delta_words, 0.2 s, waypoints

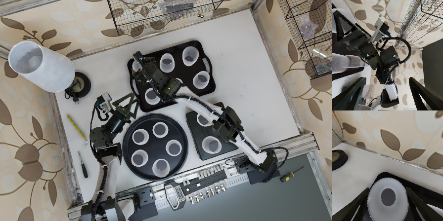R -123 873 313, -57 53 63, 75 2 66, 76. L -125 734 127, 59 0 81, -5 -100 3, 94. Camera 974, 0 99 11, 100 0 0

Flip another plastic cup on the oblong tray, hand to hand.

R right 4 up 31 near 2 tipaway 1 tipleft 1 close 41 L right 0 open 1
